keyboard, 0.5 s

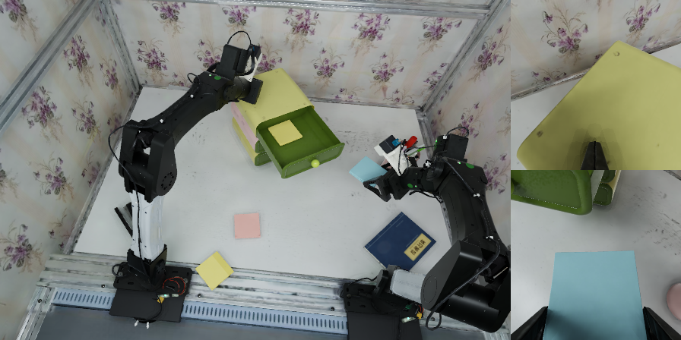R 342 697 451, -48 71 52, 75 1 66, 77. L 3 636 728, 36 61 71, 89 1 -45, 0. Camera 875, 1 83 56, 100 -2 0

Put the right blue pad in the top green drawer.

R> a88 r99 w45 i4 e9 l2 x41
